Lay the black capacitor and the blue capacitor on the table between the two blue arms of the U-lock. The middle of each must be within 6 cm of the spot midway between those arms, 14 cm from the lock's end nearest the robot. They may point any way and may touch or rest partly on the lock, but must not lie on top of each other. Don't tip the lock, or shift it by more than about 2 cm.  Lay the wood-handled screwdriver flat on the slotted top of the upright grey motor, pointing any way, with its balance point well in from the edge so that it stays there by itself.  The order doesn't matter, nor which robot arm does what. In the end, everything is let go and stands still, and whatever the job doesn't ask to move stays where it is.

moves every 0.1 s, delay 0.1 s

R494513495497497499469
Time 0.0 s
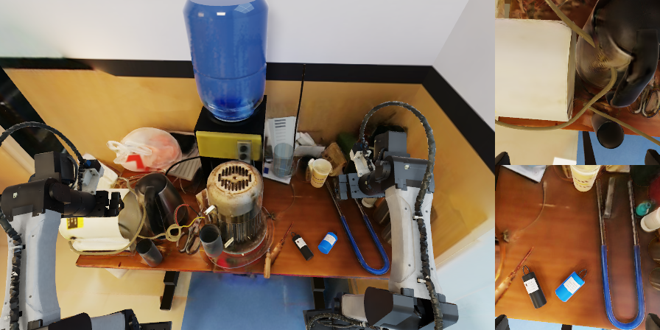C548 R571648358495586551600500510093 L396647344496587549600500508093

R487526491495494499469
R488523491495494499483
R486522489496493498500
R485522489498492497500
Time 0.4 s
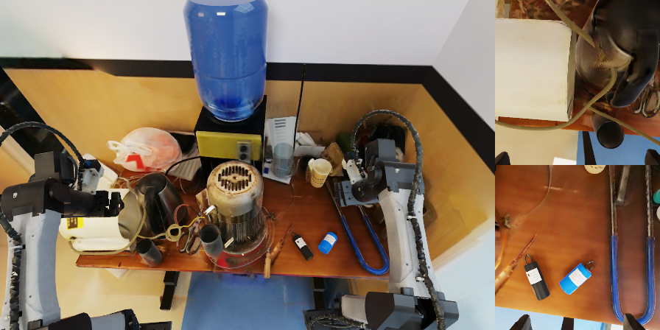C548 R568656356492589545599501514063 L396647344496587549600500508093

R481531485495491496500
R486524488496493496500
R488523491497493496500
R487526490497493496500
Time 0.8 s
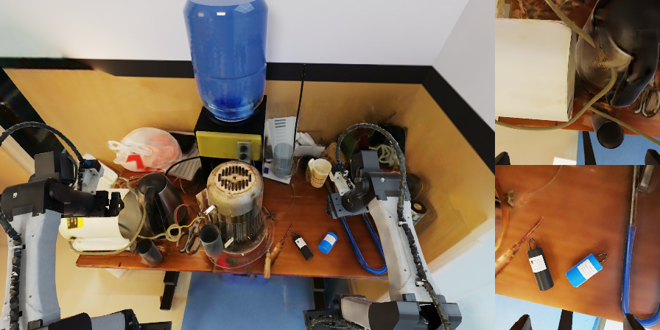C548 R563666352491592538597500523063 L396647344496587549600500508093

R483532486495491496500
R487524489497493496500
R488524491497494496500
R487526490497494496500
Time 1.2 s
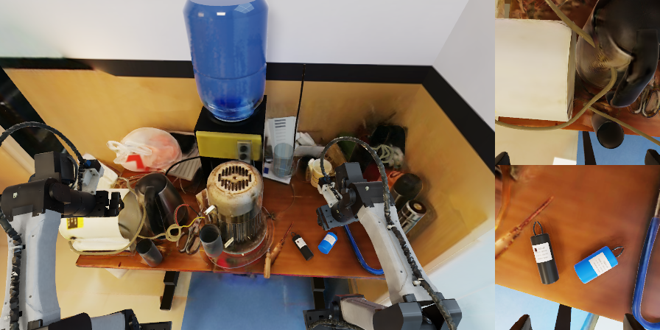C548 R557676348491595531595499532063 L396647344496587549600500508093

R484533487495493495500
R488525489497495496500
R489524490497495496500
R489523491498496496500
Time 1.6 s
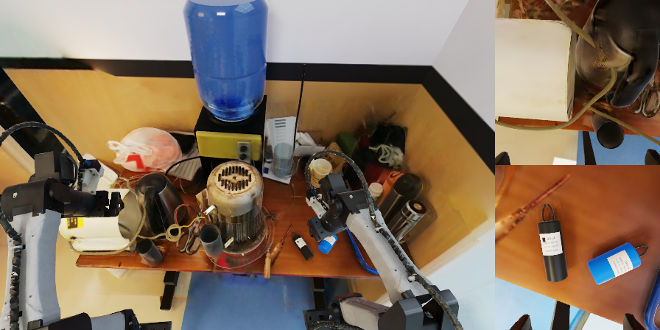C548 R552686344492597524591497541063 L396647344496587549600500508093

R488525490497495496500
R490523490497496496500
R493517494498498497500
R495514495498499497500
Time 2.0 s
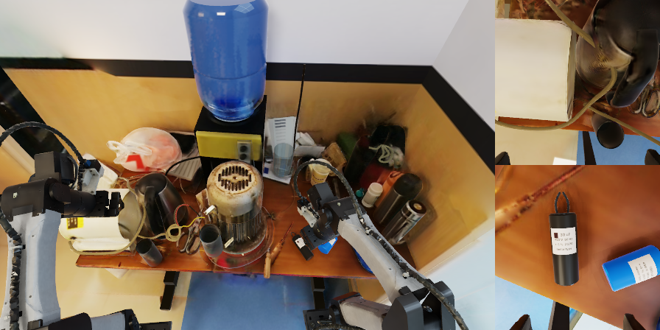C548 R548694340494598520588496548063 L396647344496587549600500508093

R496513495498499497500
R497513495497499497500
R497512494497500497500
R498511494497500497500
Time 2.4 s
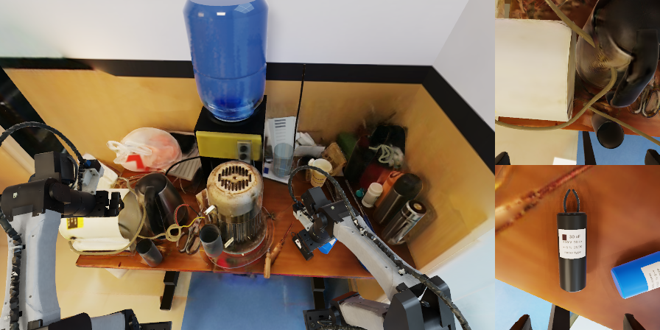C548 R546698340495598519587495550063 L396647344496587549600500508093

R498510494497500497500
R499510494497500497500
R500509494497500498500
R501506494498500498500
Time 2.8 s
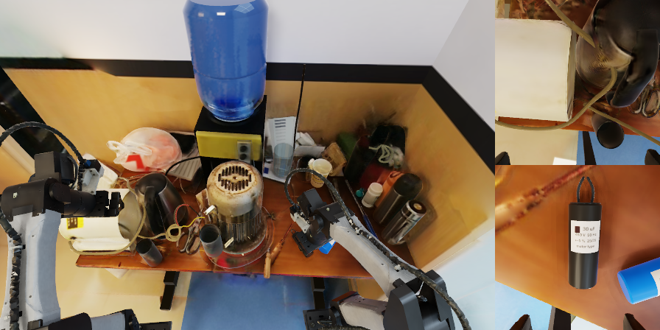C548 R545700339495598518586495551063 L396647344496587549600500508093

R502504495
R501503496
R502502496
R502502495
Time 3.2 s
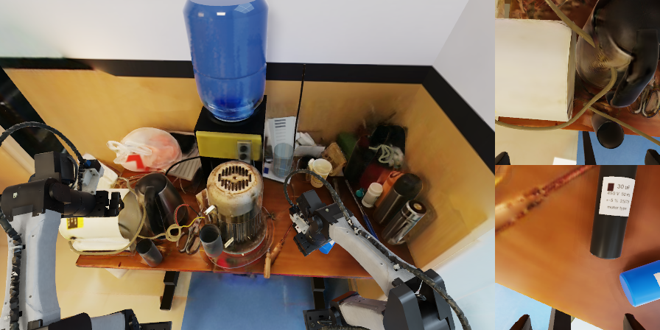C548 R545701339495598518586495551063 L396647344496587549600500508093

R502502495498501498500
R502503495498501498500
R503503495498501498500
R503502495498500498500
R503503494498500498500
R503502494497500498500
R503502494497500498500
R503502495498500498500
R503502495498500498500
R502504505498502498500
R502506516498503498500
R502508530498505498500
R500505542500506499500
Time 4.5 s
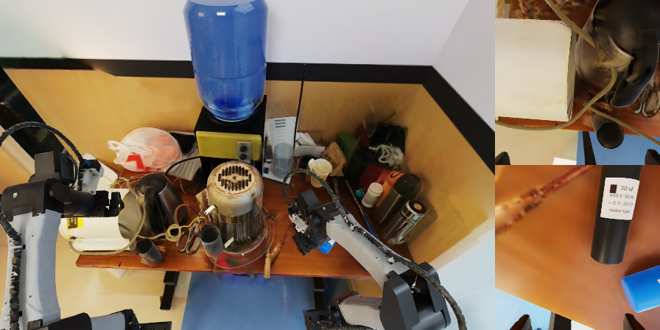C548 R544703341497599515586495551063 L396647344496587549600500508093

R499502542502506500500
R500509539503505500500
R501514533502504499500
R502514526501504499500
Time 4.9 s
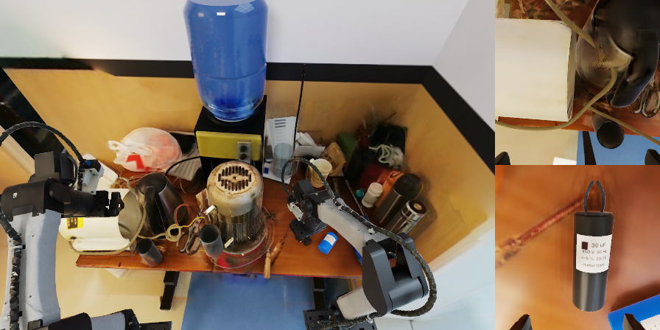C548 R544707353498599515589495546063 L396647344496587549600500508093

R502515518
R502514512
R503515507
R504518502
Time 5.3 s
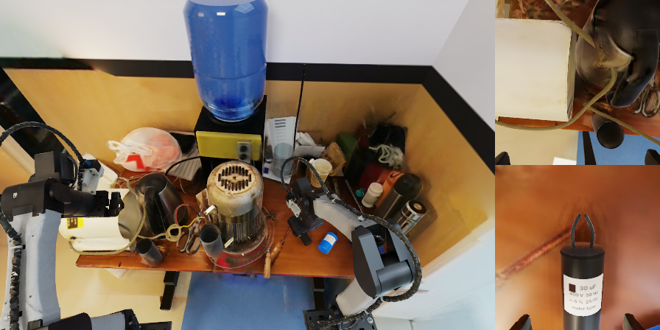C548 R543712358497599517590495544063 L396647344496587549600500508093

R505518498
R504515499
R504513498
R504512498
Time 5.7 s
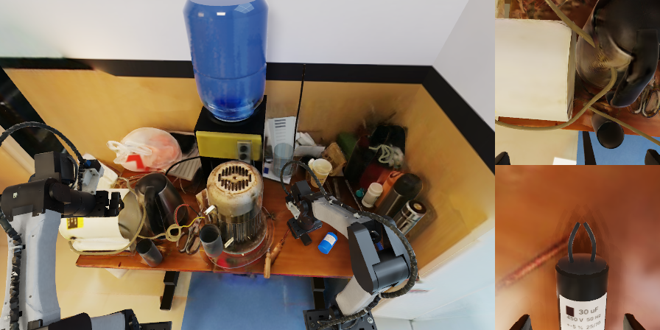C548 R543716359497598518590495543063 L396647344496587549600500508093

R505513497
R505512497
R505510496
R505507496
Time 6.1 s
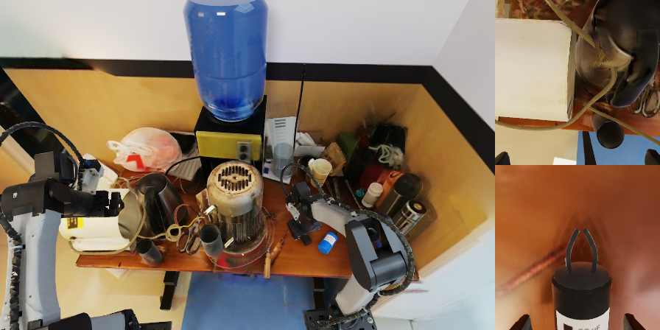C548 R544719360497598518590495543063 L396647344496587549600500508093

R505505495
R505504495497500498500
R505504494497500498500
R504504494497500498500
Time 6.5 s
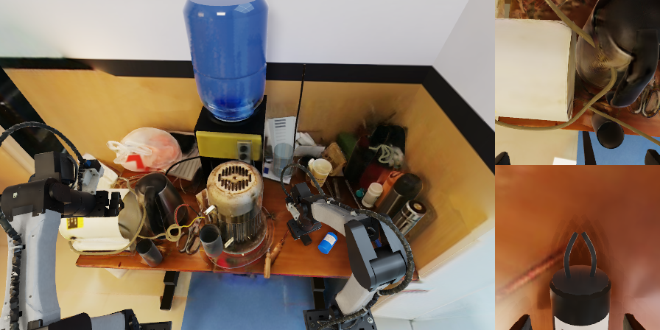C548 R544719360497598519590494543063 L396647344496587549600500508093

R504504494497500498500
R505504494497500498500
R505504494497500498500
R504505494497500498500
R504504494497500498500
R504504494497500498500
R505504494497500498500
R505505494497500498500
R504504494497500498500
R504504494497500498500
R505504493497500498500
R505504493497500498460
R504504493497500498460
R504504494497500498460
R504504494497500499467
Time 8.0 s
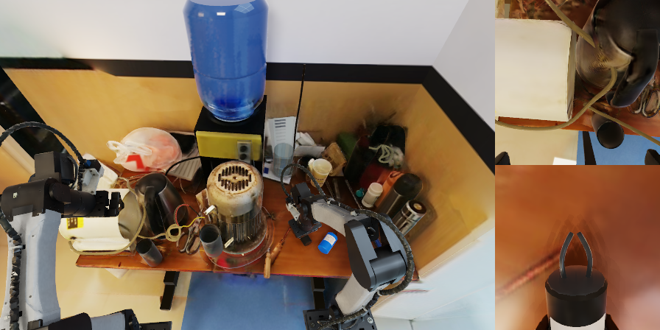C548 R544719360497598519590494543034 L396647344496587549600500508093

R504504494497500499467
R504504494497500498467
R504489494497500498490
R504474494497500499490
R512454496497499499490
R519436500
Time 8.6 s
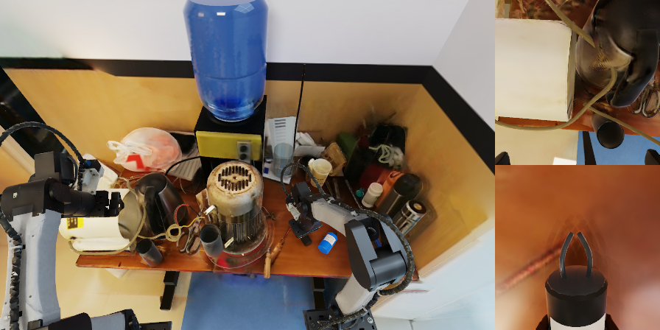C548 R544717359498599517590494543034 L396647344496587549600500508093

R532446500500497499490
R540466496498495499490
R544487490495493498490
R531495489494492499490
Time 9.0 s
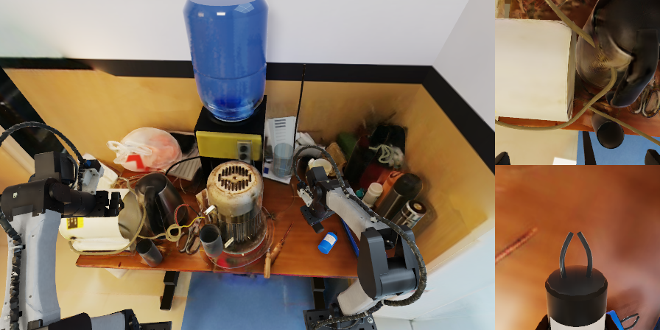C548 R555703364499598521591492541034 L396647344496587549600500508093

R528495495496491500490
R529494500498490501490
R536494503499490501490
R529495503499492501490
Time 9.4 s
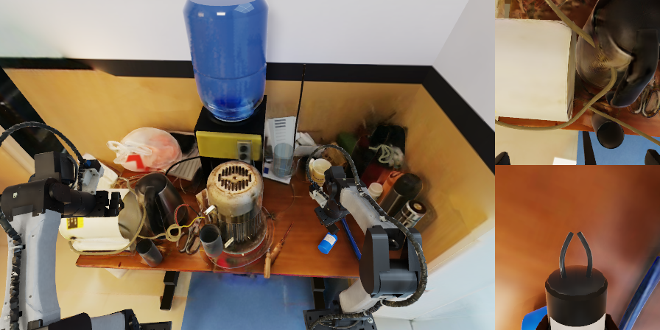C548 R567703363500598518589492545034 L396647344496587549600500508093

R527497503498491501490
R529498504498490502490
R535497505499490502490
R528497503499492502490
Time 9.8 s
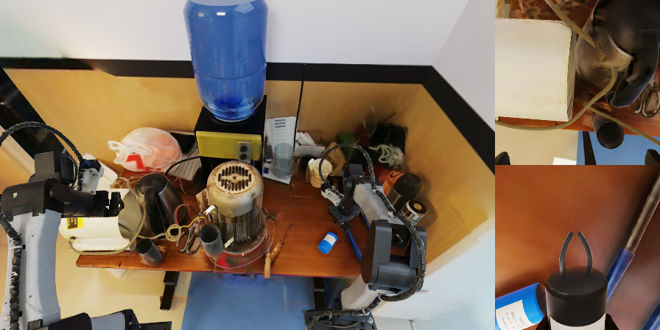C548 R579703365500598517586491549034 L396647344496587549600500508093

R526498503499491502490
R528499505499491502490
R534501506499491502490
R526500503499493502490
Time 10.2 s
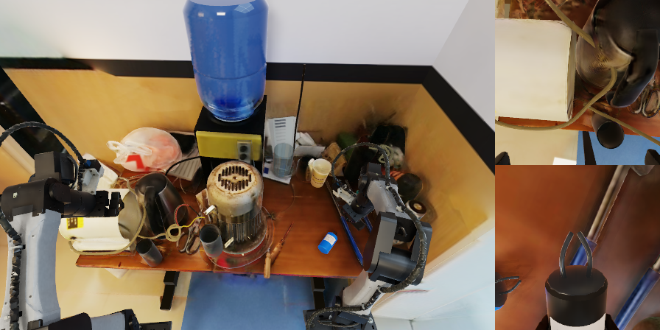C548 R590704367500599517584491553034 L396647344496587549600500508093

R517509503500493502490
R511516503500493503490
R508519504500494503490
R505522501500496503490
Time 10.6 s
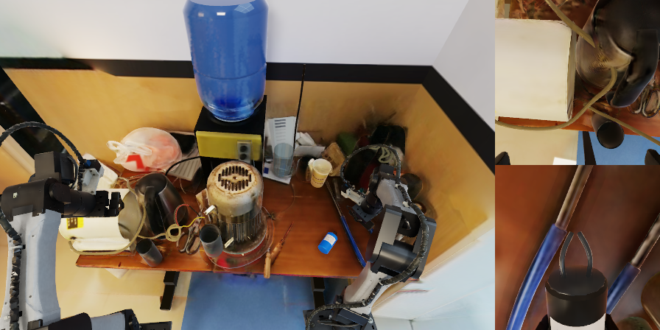C548 R598707368499599517582491557034 L396647344496587549600500508093

R500522500500497503490
R496520499500497503490
R496516500500498503490
R496514499500499503490
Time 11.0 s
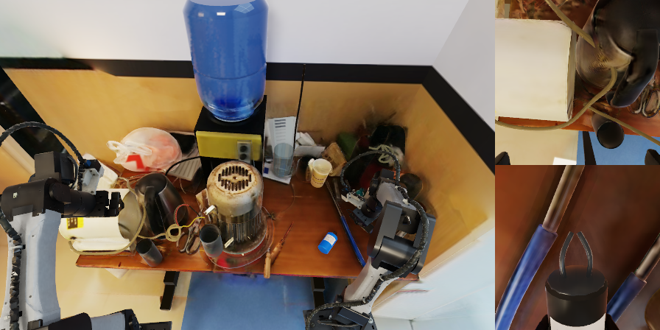C548 R600713368499599517580491559034 L396647344496587549600500508093

R496512499499499503490
R496513498499499503490
R495513498499499504490
R495513497499499504490
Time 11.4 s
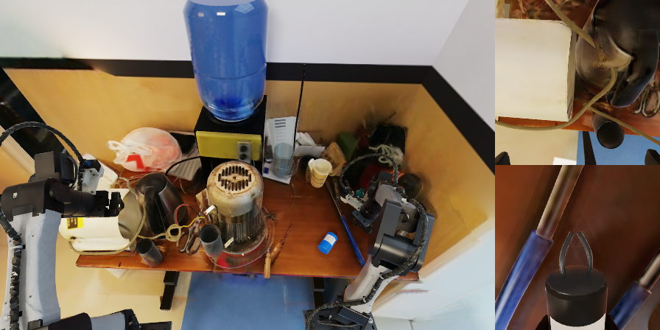C548 R600716368500598518580490559034 L396647344496587549600500508093

R495512497498499504490
R495509497498499503490
R495507496498500503490
R495505496499500503490
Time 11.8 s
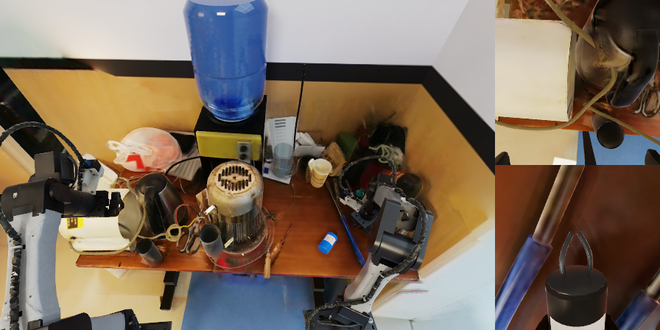C548 R600718369499598518580490559034 L396647344496587549600500508093

R495504495498500503490
R495503495498500504490
R495503496498500504490
R495503496498500504490
R495503496498500504490
R495503496498500504490
R495503496498500503490
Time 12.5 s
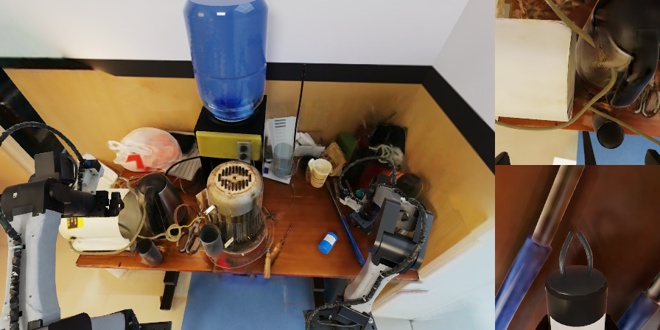C548 R600719369499598518580490559034 L396647344496587549600500508093

R495502496498500503490
R497501497
R497500497
R497501497
R497501497
R497501497
R497501497
R497501497
R498500497
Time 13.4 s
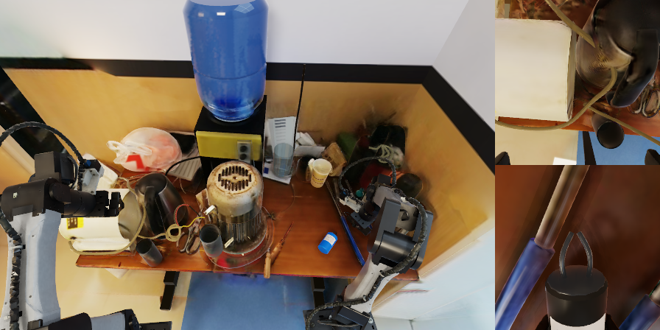C548 R599719369498598518580491559034 L396647344496587549600500508093

R498500498
hold
hold
hold
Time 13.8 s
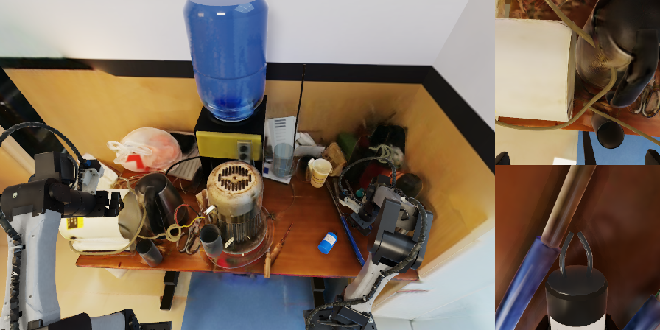C548 R599719368497599517580493559034 L396647344496587549600500508093

hold
R500499500500500500514
R500499500501499500512
R501499501501499500511
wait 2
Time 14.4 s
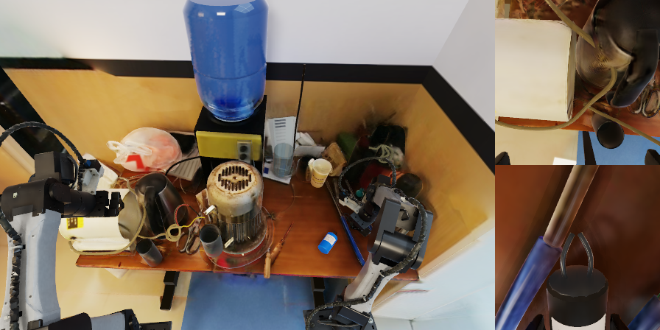C548 R599719368496599517580493559045 L396647344496587549600500508093

hold
R499484500
R498469499
R493451496501505499523
R487437493501510499523
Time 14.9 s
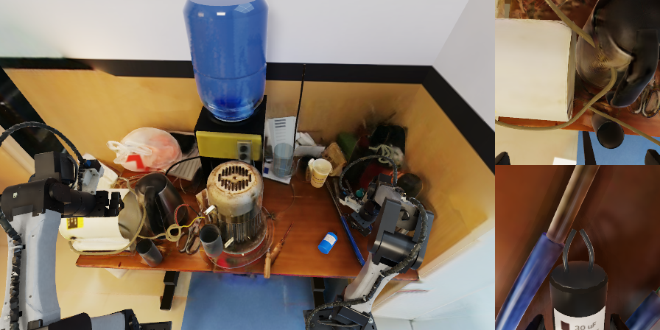C548 R599717368496599516580494559050 L396647344496587549600500508093

R480449486501518499513
R474469481499523500500
R472489476497528500500
R474499474496531500500
